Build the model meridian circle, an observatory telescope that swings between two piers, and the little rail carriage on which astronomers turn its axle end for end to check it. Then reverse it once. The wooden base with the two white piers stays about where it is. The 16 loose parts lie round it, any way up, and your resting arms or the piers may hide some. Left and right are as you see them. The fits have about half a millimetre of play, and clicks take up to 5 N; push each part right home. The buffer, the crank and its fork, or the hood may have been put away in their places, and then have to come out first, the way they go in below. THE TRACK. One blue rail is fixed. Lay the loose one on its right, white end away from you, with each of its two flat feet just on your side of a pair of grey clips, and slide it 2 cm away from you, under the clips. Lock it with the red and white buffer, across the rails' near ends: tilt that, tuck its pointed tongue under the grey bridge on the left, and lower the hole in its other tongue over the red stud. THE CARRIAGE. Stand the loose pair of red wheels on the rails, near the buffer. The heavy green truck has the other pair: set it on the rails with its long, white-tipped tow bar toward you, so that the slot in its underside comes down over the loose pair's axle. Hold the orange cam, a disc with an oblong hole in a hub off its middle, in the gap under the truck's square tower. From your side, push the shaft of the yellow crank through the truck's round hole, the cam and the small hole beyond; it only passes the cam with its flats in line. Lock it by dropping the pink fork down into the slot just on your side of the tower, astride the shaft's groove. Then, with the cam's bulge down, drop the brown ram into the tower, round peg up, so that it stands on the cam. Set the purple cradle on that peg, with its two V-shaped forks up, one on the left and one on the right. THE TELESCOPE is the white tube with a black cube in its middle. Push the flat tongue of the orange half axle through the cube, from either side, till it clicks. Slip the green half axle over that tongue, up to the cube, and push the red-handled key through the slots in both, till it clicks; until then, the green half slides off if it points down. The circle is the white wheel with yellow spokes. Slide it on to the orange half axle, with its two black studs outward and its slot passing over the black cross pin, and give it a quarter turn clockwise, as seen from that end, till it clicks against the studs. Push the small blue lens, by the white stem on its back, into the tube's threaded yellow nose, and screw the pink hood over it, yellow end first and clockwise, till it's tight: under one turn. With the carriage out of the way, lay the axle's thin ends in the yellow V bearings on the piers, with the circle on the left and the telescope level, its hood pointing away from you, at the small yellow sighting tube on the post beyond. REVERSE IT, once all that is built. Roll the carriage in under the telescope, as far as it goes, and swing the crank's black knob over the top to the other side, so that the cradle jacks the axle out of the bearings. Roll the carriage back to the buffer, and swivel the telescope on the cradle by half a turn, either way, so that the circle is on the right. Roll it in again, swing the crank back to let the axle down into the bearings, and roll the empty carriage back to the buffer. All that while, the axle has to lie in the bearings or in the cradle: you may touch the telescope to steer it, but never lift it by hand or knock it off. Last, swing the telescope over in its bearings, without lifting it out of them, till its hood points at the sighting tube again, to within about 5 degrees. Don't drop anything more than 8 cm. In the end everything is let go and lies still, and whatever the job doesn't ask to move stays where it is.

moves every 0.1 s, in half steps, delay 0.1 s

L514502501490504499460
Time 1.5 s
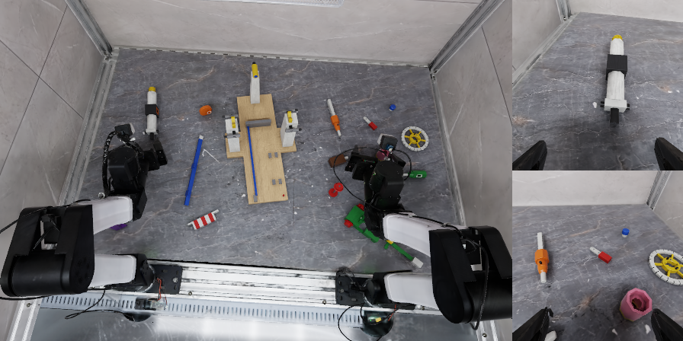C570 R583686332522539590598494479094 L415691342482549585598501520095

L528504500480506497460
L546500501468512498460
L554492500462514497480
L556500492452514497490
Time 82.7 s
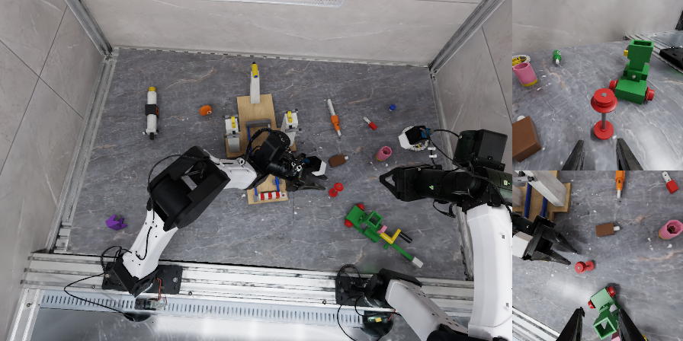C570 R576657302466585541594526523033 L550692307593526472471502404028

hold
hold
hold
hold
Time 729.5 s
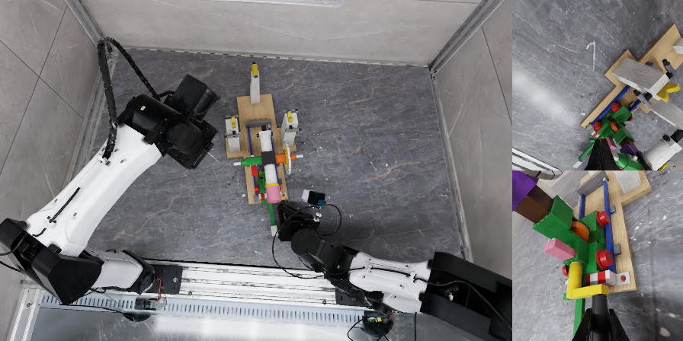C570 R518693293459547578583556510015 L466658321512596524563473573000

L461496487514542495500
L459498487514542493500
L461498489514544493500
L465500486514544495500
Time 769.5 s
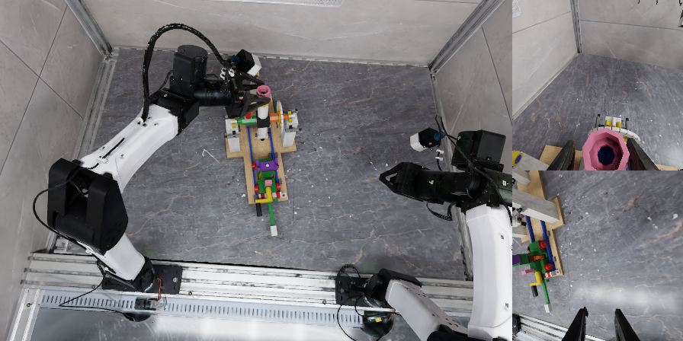C570 R576658302466585541590541488026 L507644352592532524527495404045

L496524528445484490500
L496526528445484490500
L498526526445484490500
L498528524445482490500
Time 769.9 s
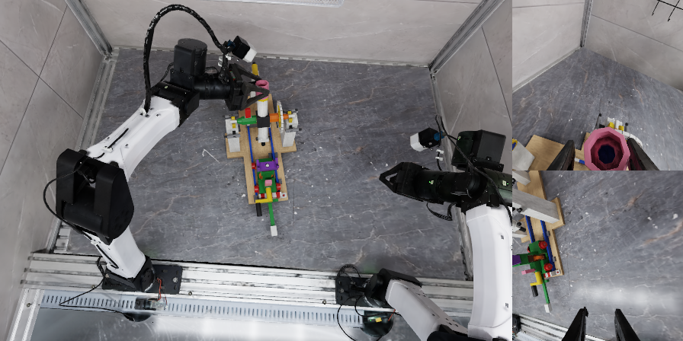C570 R576658302466585541590541488026 L506646357591533524533472410045

L498530524445482490500
L498532524447482490500
L498532524447484490500
L498534522449484490500
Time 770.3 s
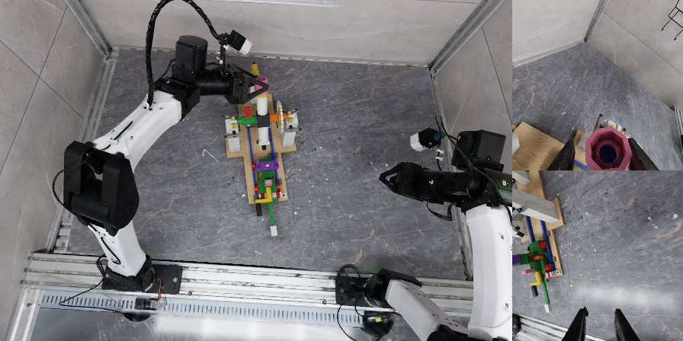C570 R576658302466585541590541488026 L505649362591534524539451422045

L498536522449484490500
L499538518449482490500
L499538518449482490500
L501534514457484491500
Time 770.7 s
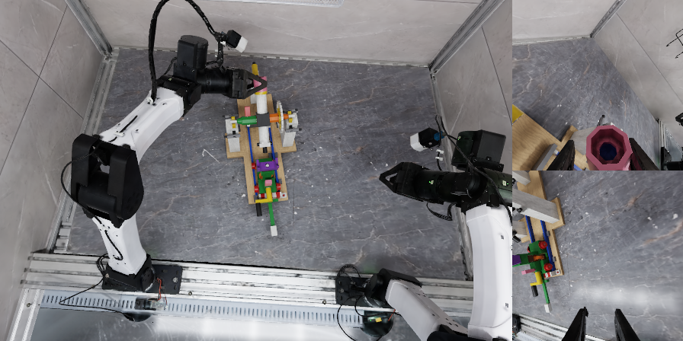C570 R576658302466585541590541488026 L504654366591535523542433439045

L501526514465488490500
L501522514469488492500
L501520514473490492500
L501520512475490494500
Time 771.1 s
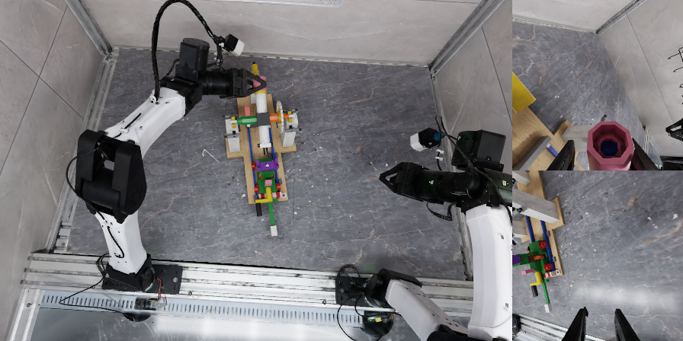C570 R576658302466585541590541488026 L504658368590536522543422455045

L501520512477490494500
L501520512477490494500
L503522512477490494500
L503520512479490493500
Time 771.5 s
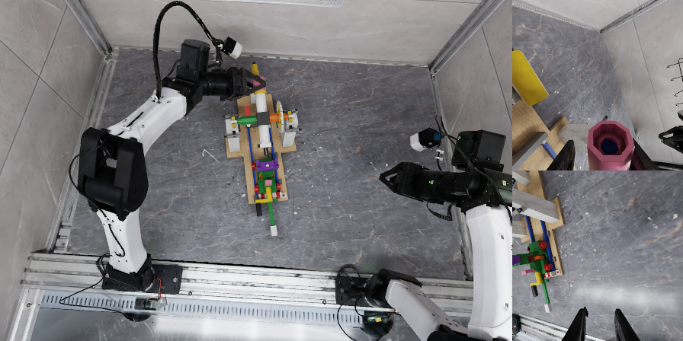C570 R576658302466585541590541488026 L503660369590537522543416466045

L503518510484492495500
L503516510486492495500
L501516510486492495500
L501518510486492495500
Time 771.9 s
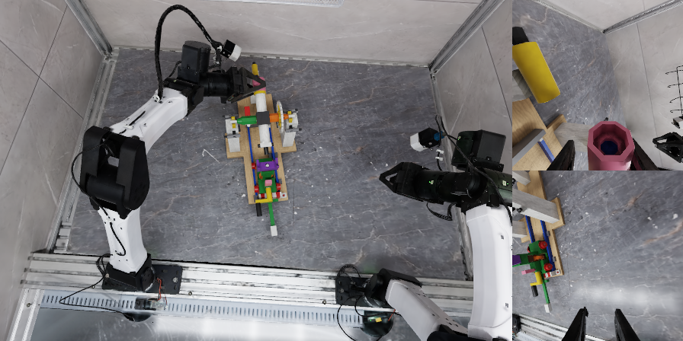C570 R576658302466585541590541488026 L503662369590537522542413475045

L501520508486494495500
L501522508486494497500
L500522506486494497500
L502522506486494497500
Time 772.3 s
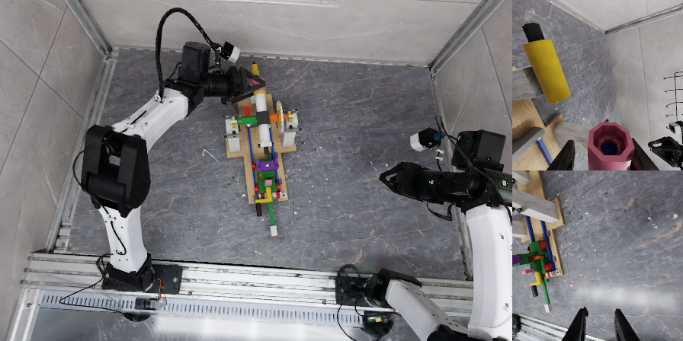C570 R576658302466585541590541488026 L503664370590537522541411481045

L502522506486492497500
L502518506490494497500
L502516504494496498500
L500518504
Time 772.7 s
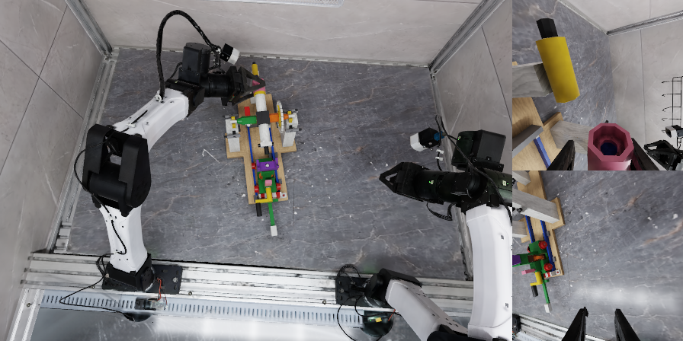C570 R576658302466585541590541488026 L503665370590537522540409487045

L500518502
L500518502
L500518502
L500514500
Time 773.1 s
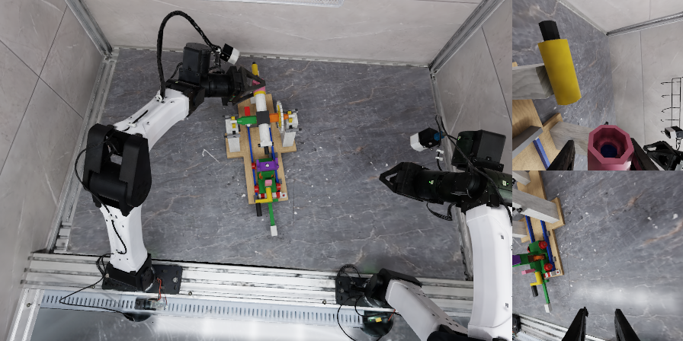C570 R576658302466585541590541488026 L503665371590537522540409487045

L500512498
L500510498
L500508498
L500504500
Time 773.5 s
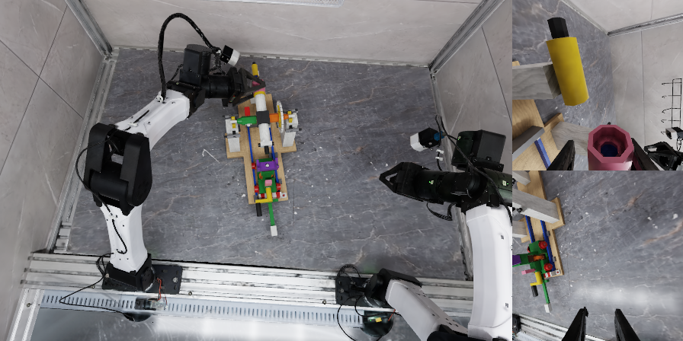C570 R576658302466585541590541488026 L503666371590537522540409488045

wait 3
L500504500498498500500
L500504500496498498500
L500508500492496499500
L500508500492496499500
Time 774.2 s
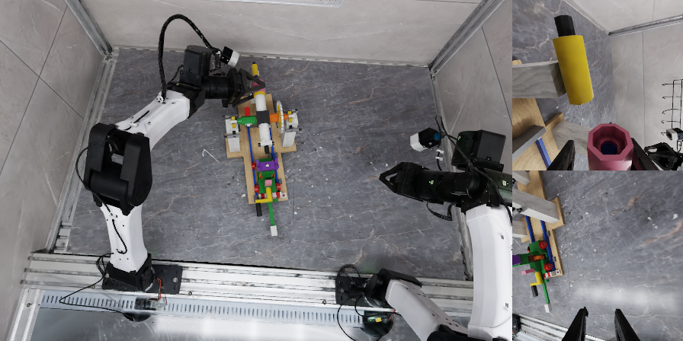C570 R576658302466585541590541488026 L503667371590537522540409490045

L500508500492496499500
L500508500492496499500
L502510500490496497500
L502510500490496497500
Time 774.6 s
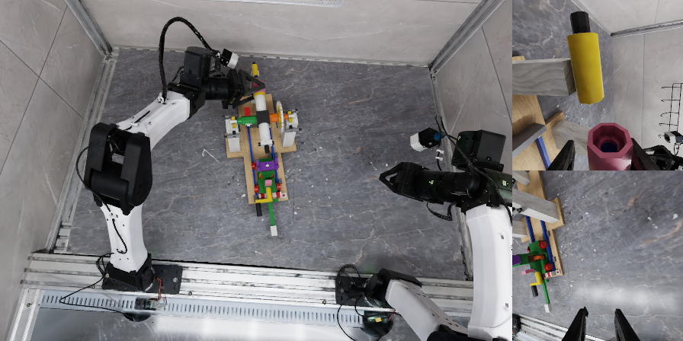C570 R576658302466585541590541488026 L503668371590537523540408494045

L502508500492498497500
L502506500492498499500
L502502500494498498500
L502502500494498498500
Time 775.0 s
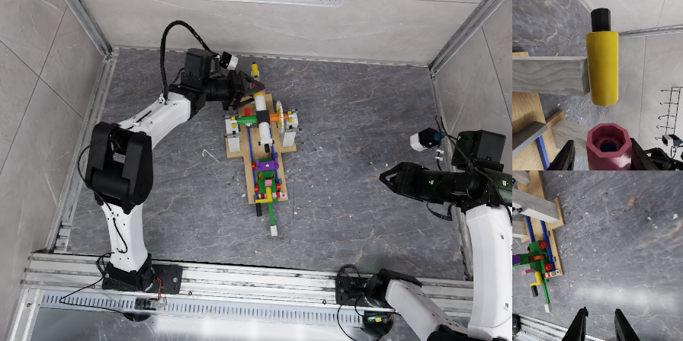C570 R576658302466585541590541488026 L503670371590538522539408499045

L502502500494498498500
L502502500494498498500
hold
hold
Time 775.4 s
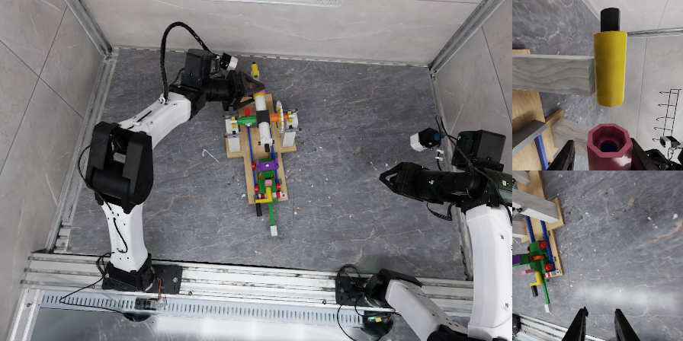C570 R576658302466585541590541488026 L503670371590538522538408502045

hold
hold
hold
hold
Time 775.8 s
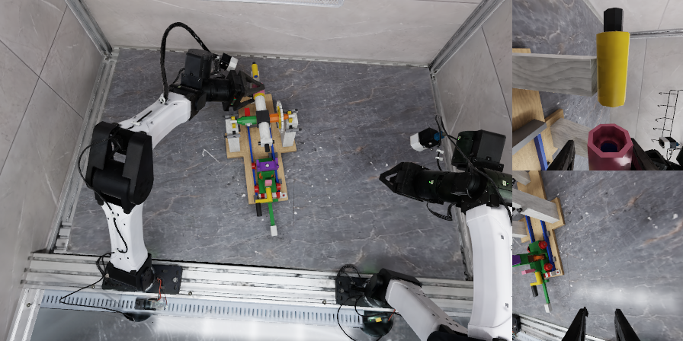C570 R576658302466585541590541488026 L503671371590538522538408503045

L502496500500500500509
L504494500500500500509
L500490500500500500505
L494488502
L492486501
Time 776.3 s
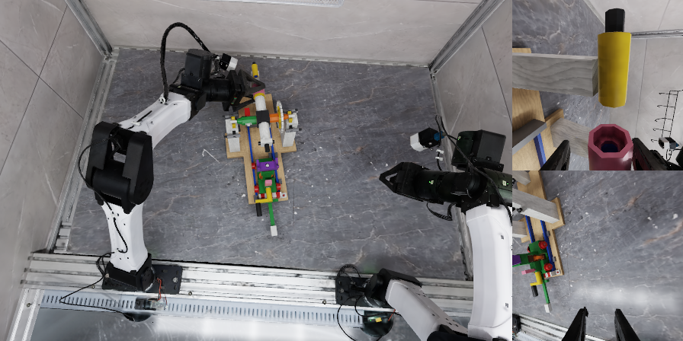C570 R576658302466585541590541488026 L503671371590538522538408504054

L494484498
L488480495
L477476494
L471472492
L465468488
L467462482
L468454478504504498500
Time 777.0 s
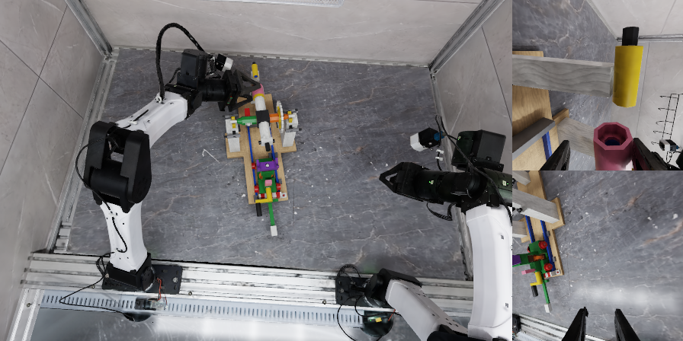C570 R576658302466585541590541488026 L499672372589540523539408507054

L472440476508506495500
L474430476510508495500
L472426476510508495500
L470428474508508495500
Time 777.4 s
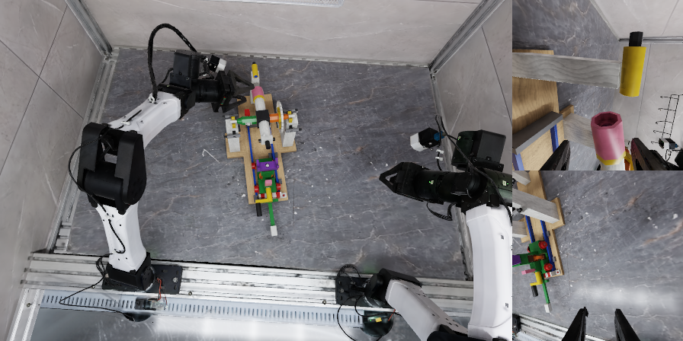C570 R576658302466585541590541488026 L495671371588540524540409508054

L462430471508504499500
L454430467510502501500
L441430460513500507500
L433430457513498513500
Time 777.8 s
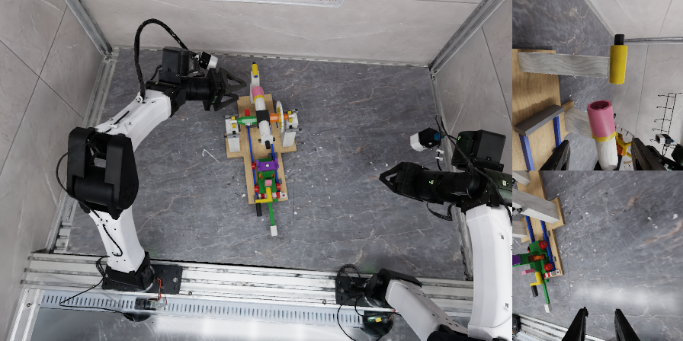C570 R576658302466585541590541488026 L489667370588541525541409507054

L426436451515496519500
L422446445516494525500
L420458439514492527500
L419464437512492529500
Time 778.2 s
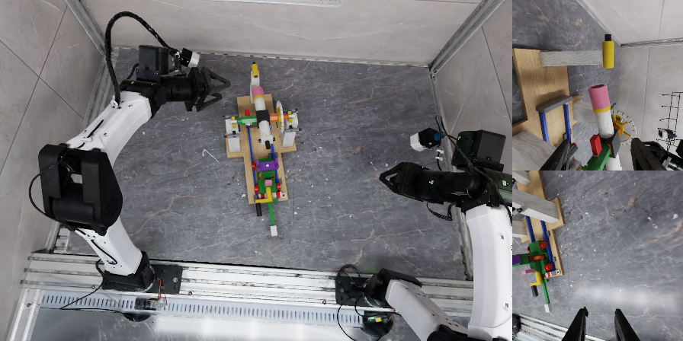C570 R576658302466585541590541488026 L478660365583546531548412503054

L419470433510494531500
L421474429508496532500
L424480423506496532500
L428484419506498532500
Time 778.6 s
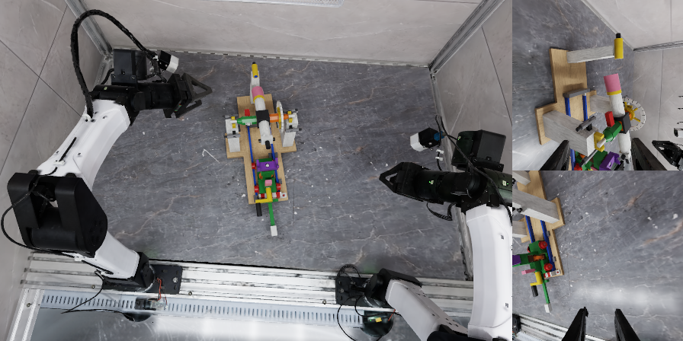C570 R576658302466585541590541488026 L466657357574555537559419502054

L432488415504500534500
L432490413504500534500
L436494410502502532500
L437498406500502532500
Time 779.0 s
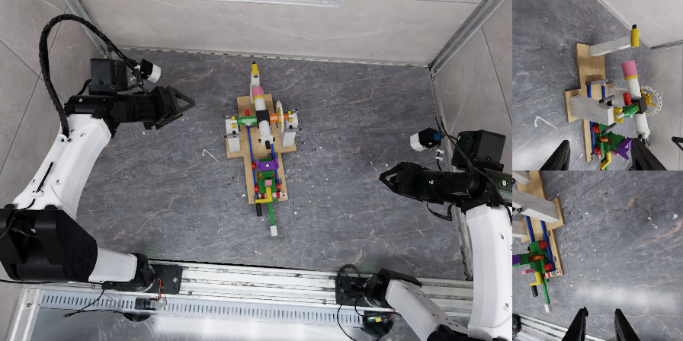C570 R576658302466585541590541488026 L455655347565565541570429502054

L441502404498504532500
L443504402496504532500
L447506397494504530500
L449508399494506530500
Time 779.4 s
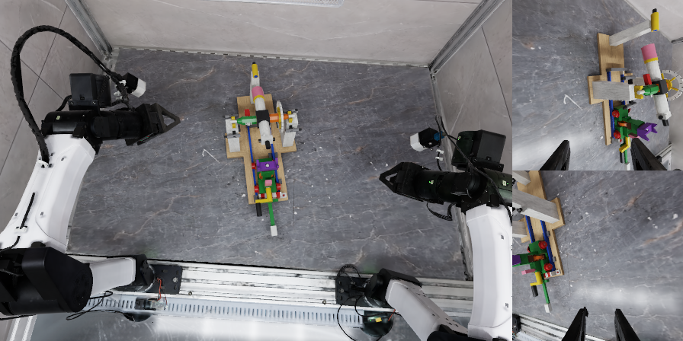C570 R576658302466585541590541488026 L446656336554573542580440502054

L464508420494506523500
L471508426493506521500
L475510430493506519500
L475510430493506517500
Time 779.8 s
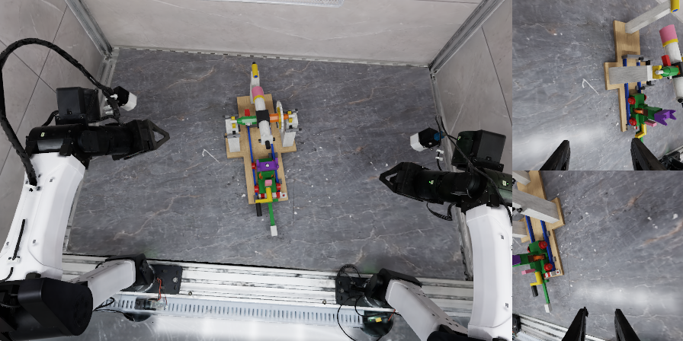C570 R576658302466585541590541488026 L441657326547579540586449502054

L477504435495506514500
L482504443495506512500
L486504449495504510500
L489504453495504508500
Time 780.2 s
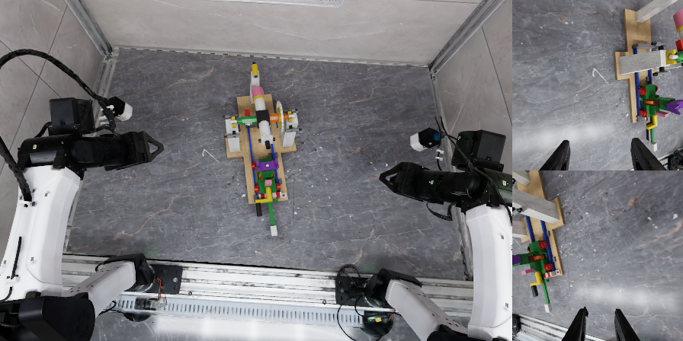C570 R576658302466585541590541488026 L438658320542582539589454501054

L491502461494504506500
L491502463494504506500
L493502460494504506500
L493502458494504506500
